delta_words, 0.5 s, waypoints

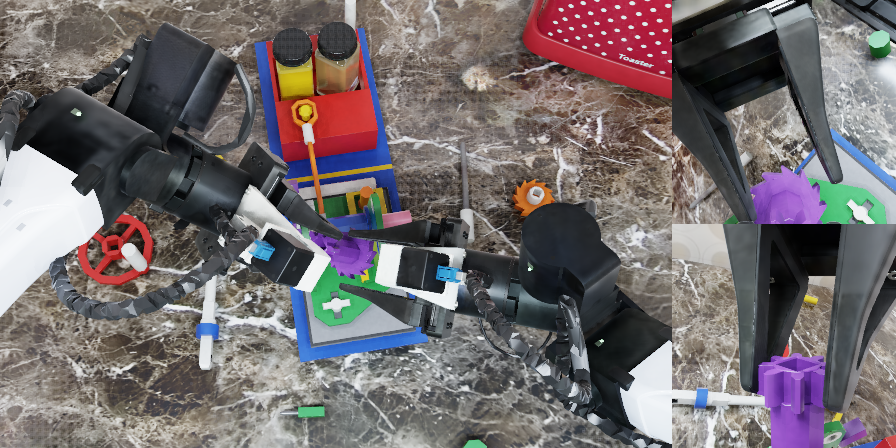R 17 663 216, -95 20 25, 19 -29 94, 45. L -21 635 223, 77 61 -19, -52 43 -74, 29. Camera 853, -1 93 36, 100 1 0

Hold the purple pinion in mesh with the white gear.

R left 19 away 12 tipaway 1 cw 1 open 1 L right 0 tipaway 0 close 29
